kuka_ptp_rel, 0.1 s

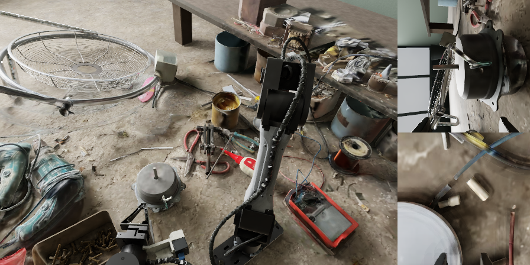R joints -50 120 85 -52 16 58, 226 -565 35, -17 -22 -96, -95 31 9, 30. L joints -75 85 4 67 -35 78, 171 -37 110, 76 -62 -20, -20 8 -98, 63. Camera -117 3 702, 55 -38 -74, -57 -82 0

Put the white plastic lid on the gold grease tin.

R: PTP_REL {A1 -0.04, A2 -0.08, A3 -0.08, A4 0.05, A5 -0.11, A6 -0.09}
R: GRIP(29.5)
L: GRIP(62.4)
